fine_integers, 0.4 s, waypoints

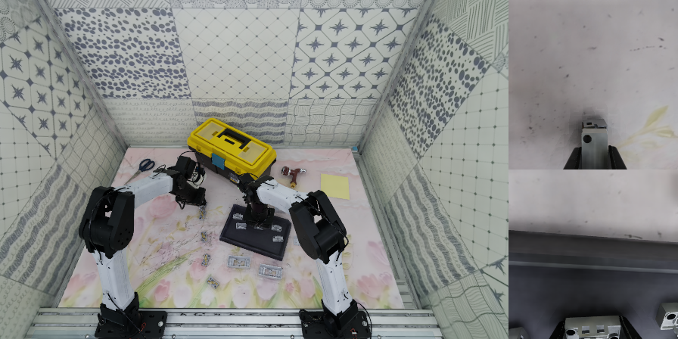R 320 -81 23, -2 0 -100, -22 -98 0, 35. L 416 152 36, 21 -27 -94, -27 -94 21, 20. Camera -109 -63 886, 63 0 -77, 0 -100 0
31988,-8089,2331,31208,-3445,-279,3548,41619,15215,3605,28514,-3611,3621,1965

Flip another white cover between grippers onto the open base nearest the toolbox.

31979,-8078,2321,31215,-3451,-259,2836,41476,14899,2935,28521,-3638,3563,764
